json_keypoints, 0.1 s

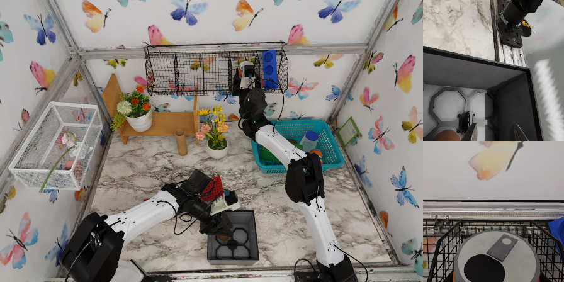R 654 -77 372, 94 -1 33, -1 -100 0, 53. L 140 11 134, -33 -76 -55, -90 8 43, 30. Camera -132 63 886, 65 -1 -76, -2 -100 -1
{"right": {"points": [540.6, -75.8, 332.6, 654.2, -40.1, 372.2, 653.7, -113.0, 372.2]}, "left": {"points": [179.5, 102.0, 201.0, 117.0, 12.4, 145.3, 162.0, 8.6, 123.6]}}

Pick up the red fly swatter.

{"right": {"points": [541.6, -75.6, 329.6, 655.3, -60.4, 368.1, 655.0, -92.4, 368.4]}, "left": {"points": [179.5, 102.0, 201.0, 116.8, 12.5, 145.4, 162.2, 8.6, 123.5]}}
